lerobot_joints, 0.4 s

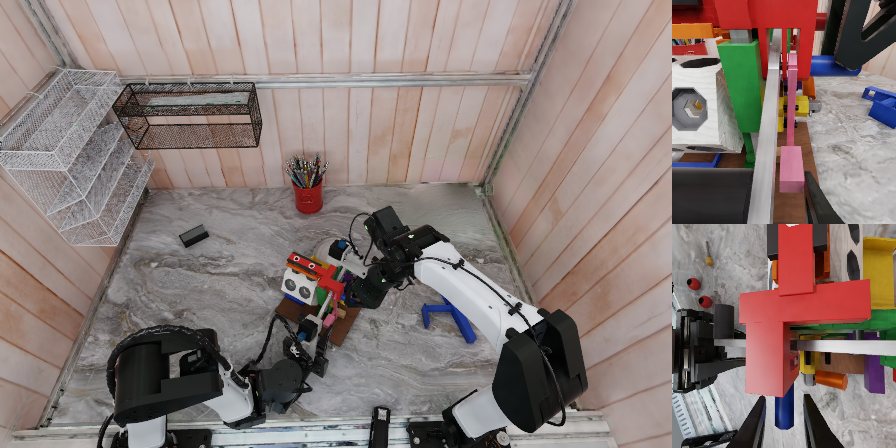R joints 27 83 72 -57 -27 -25, 251 -96 157, 3 53 -84, 83 -48 -28, 25. L joints -74 109 26 72 -43 -10, 218 -31 79, 85 -51 -17, -51 -86 0, 24. Camera -115 -55 858, 63 -1 -77, -3 -100 -1
{"right_j1.pos": 27.1, "right_j2.pos": 83.2, "right_j3.pos": 71.7, "right_j4.pos": -56.6, "right_j5.pos": -26.5, "right_j6.pos": -24.6, "right_grip.pos": 24, "left_j1.pos": -74.4, "left_j2.pos": 108.8, "left_j3.pos": 26.1, "left_j4.pos": 72.4, "left_j5.pos": -42.9, "left_j6.pos": -9.5, "left_grip.pos": 22}

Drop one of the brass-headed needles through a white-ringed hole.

{"right_j1.pos": 20.4, "right_j2.pos": 75.9, "right_j3.pos": 76.9, "right_j4.pos": -70.7, "right_j5.pos": -22.7, "right_j6.pos": -26.2, "right_grip.pos": 25, "left_j1.pos": -82.3, "left_j2.pos": 91.2, "left_j3.pos": 17.9, "left_j4.pos": 46.4, "left_j5.pos": -50.8, "left_j6.pos": -7.0, "left_grip.pos": 21}
